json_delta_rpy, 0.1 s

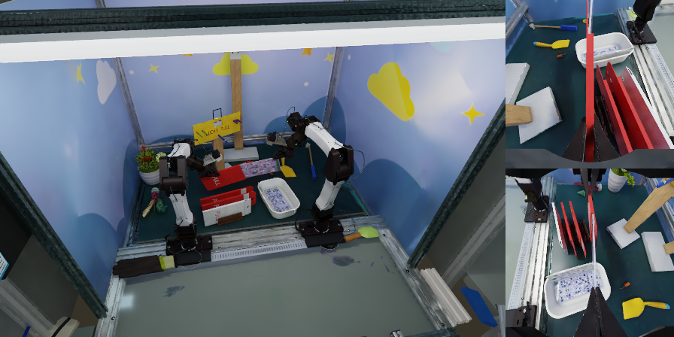R 243 -126 268, 11 65 -75, 99 -7 8, 1. L 263 151 186, 2 -77 -64, -100 3 -6, 9. Camera -795 143 1051, 77 -12 -62, -15 -99 0

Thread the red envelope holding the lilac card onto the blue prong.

{"right": {"position": {"x": -0.4, "y": -0.8, "z": -1.0}, "rotation": {"roll": -0.1, "pitch": 0.1, "yaw": -0.1}, "grip": 0.00}, "left": {"grip": 0.00}}
